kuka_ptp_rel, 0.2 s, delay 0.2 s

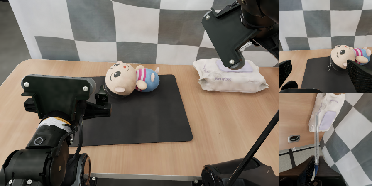R joints 15 56 -53 -43 67 -81, 237 -233 266, 59 -50 -64, 81 37 45, 7. L joints 1 -1 0 -2 18 7, 177 160 153, 98 3 -21, 1 -100 -6, 100. Camera -156 11 467, 72 2 -69, 4 -100 1

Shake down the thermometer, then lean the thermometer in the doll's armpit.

R: PTP_REL {A1 -1.23, A2 5.89, A3 0.60, A4 -0.15, A5 -1.25, A6 2.01}
R: GRIP(0.0)
